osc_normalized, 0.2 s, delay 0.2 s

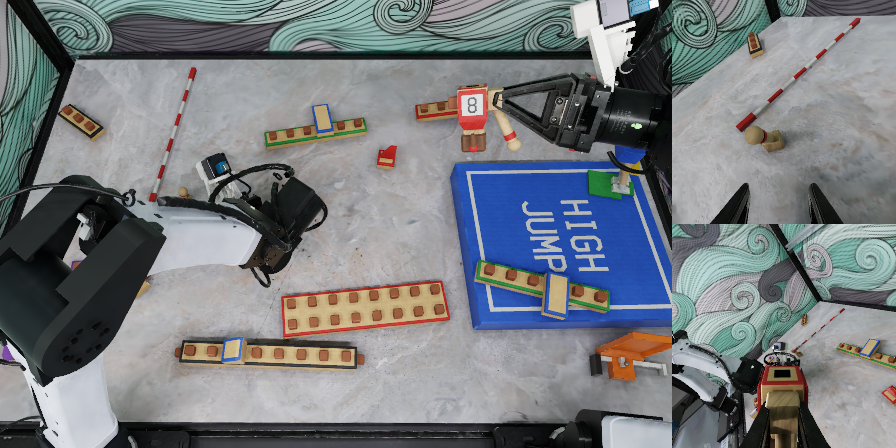R 353 -178 321, 32 94 -11, 73 -32 -60, 21. L 365 214 51, 61 65 -45, 60 -75 -26, 43. Camera -3 7 717, 45 0 -89, 0 -100 0

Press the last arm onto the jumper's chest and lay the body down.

[0.000, 0.000, 0.000, 0.000, 0.000, 0.000, 0.83, 0.001, 0.032, -0.019, -0.049, -0.038, 0.044, 0.10]
